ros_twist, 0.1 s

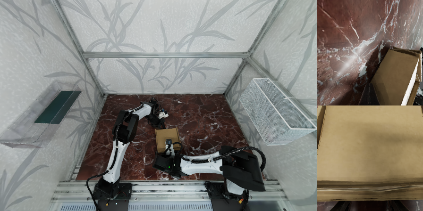R 193 -3 25, 65 4 -76, 7 -100 1, 49. L 368 16 20, -30 -64 -71, -43 -57 70, 0. Camera -49 60 798, 64 0 -77, -1 -100 0

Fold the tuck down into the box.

right_twist: {linear: {x: -0.010, y: 0.001, z: 0.003}, angular: {x: 0.00, y: 0.00, z: 0.05}}
right_gripper: {position: 0.050}
left_twist: {linear: {x: 0.004, y: 0.001, z: 0.000}, angular: {x: 0.00, y: 0.00, z: 0.00}}
left_gripper: {position: 0.000}
